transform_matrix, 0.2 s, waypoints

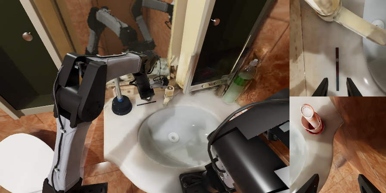R 89 -468 144, 31 -30 -90, -45 -88 14, 66. L 384 -64 57, 11 -24 -97, -99 -15 -7, 31. Camera -51 3 557, 66 -8 -75, -11 -99 0
right matrix: 0.836 -0.452 0.312 0.089 -0.365 -0.882 -0.298 -0.468 0.409 0.135 -0.902 0.144; gripper: 0.066
left matrix: 0.123 -0.987 0.106 0.384 -0.961 -0.145 -0.236 -0.064 0.249 -0.072 -0.966 0.057; gripper: 0.031

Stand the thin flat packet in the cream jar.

left matrix: 0.129 -0.984 0.122 0.390 -0.956 -0.156 -0.249 -0.072 0.264 -0.084 -0.961 0.033; gripper: 0.028
